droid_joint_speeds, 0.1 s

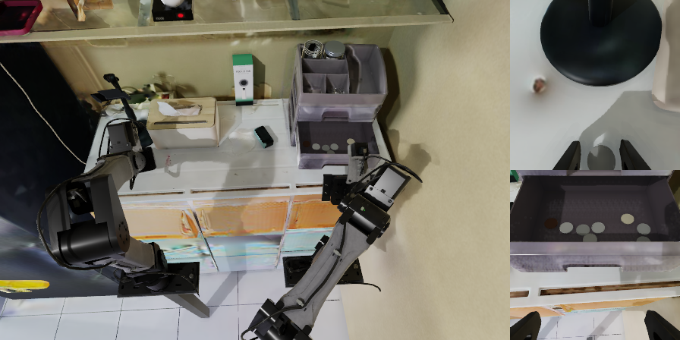R joints -45 27 37 -56 -30 -28, 183 -275 128, 78 -5 -63, -7 -100 0, 91. L joints 11 82 40 -11 -1 -1, 345 296 14, 59 14 -80, 22 -98 -1, 35. Camera -178 -23 779, 52 -3 -85, -6 -100 0

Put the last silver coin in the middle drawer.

[-0.04, 0.03, 0.00, -0.02, -0.07, -0.08, 0.00, 0.03, 0.00, 0.01, 0.00, 0.02, 0.02, 0.63]
